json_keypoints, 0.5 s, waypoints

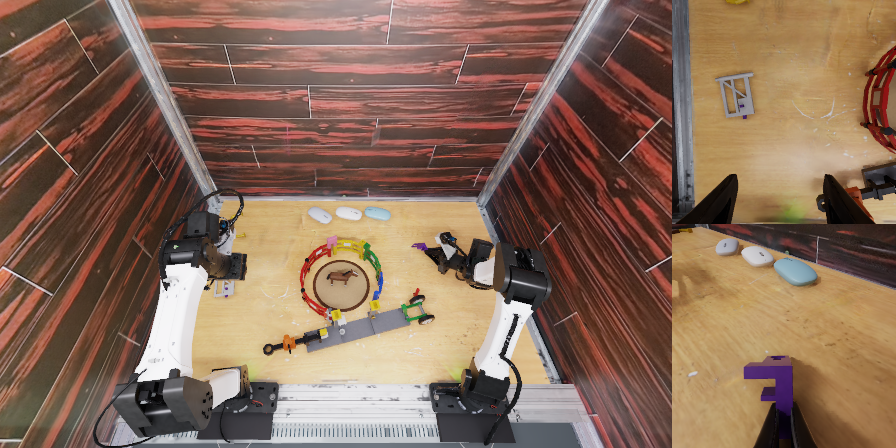R 463 -295 19, 64 67 -37, 72 -69 0, 10. L 264 330 235, 38 0 -93, 0 -100 0, 59. Camera -114 51 911, 62 0 -78, 0 -100 0
{"right": {"points": [385.9, -375.0, 64.0, 451.9, -284.1, 19.1, 473.9, -305.2, 19.0]}, "left": {"points": [218.6, 330.5, 345.8, 263.9, 290.9, 234.7, 264.2, 370.0, 234.8]}}

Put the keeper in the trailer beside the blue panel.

{"right": {"points": [382.0, -355.6, 214.4, 447.9, -270.1, 161.2, 461.5, -284.5, 158.6]}, "left": {"points": [218.6, 330.4, 346.0, 263.9, 290.6, 234.9, 264.2, 370.2, 234.9]}}
